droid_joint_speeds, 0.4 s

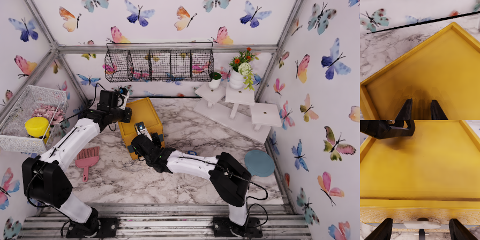R joints 62 107 76 -2 32 17, 335 102 188, 81 36 -46, 41 -91 2, 67. L joints -16 95 84 -33 -1 -1, 452 188 237, 71 -17 -69, -24 -97 -1, 21. Camera -117 -62 893, 62 0 -78, 0 -100 0

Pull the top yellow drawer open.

[0.00, 0.00, 0.00, 0.00, 0.01, 0.01, 0.35, 0.00, 0.00, 0.00, 0.00, 0.00, 0.00, 0.77]
